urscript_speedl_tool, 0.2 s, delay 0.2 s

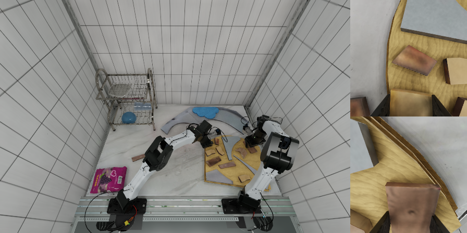R 500 850 452, 1 100 0, 96 0 29, 45. L 234 850 478, 59 79 17, 28 0 -96, 52. Camera 892, 0 77 64, 100 0 0

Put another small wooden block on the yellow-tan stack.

speedl(in_tool([-0.002, -0.003, 0.005, 0.01, -0.01, 0.00]), a=5) # right
rq_move(255) # right
speedl(in_tool([0.000, 0.003, 0.000, 0.00, 0.00, 0.00]), a=5) # left
rq_move(226) # left
